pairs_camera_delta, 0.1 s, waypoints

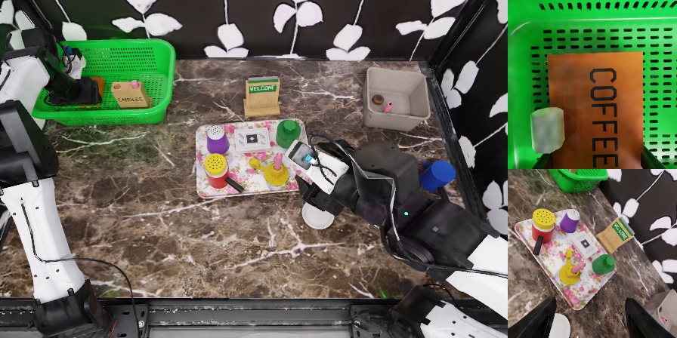R 107 -10 566, -44 -39 81, 56 -82 -9, 65. L -468 -193 872, -3 9 100, 100 -4 3, 62. Camera 719, 1 -45 -89

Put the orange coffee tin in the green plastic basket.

R: position x=+18 y=+0 z=+3 rotation rx=+0.1 ry=-0.3 rz=-0.1 grip=+15 | L: rotation rx=+0.0 ry=-0.4 rz=+0.0 grip=-12
